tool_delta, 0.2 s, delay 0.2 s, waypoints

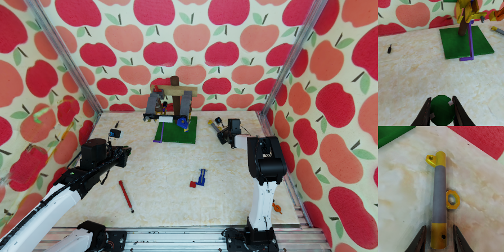R 197 773 591, -17 70 69, 85 -25 46, 35. L -282 599 371, 19 57 80, 97 0 -24, 28. Camera 798, 0 76 65, 100 0 0

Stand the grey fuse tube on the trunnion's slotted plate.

R501497509500500500501 L508500498501502501472
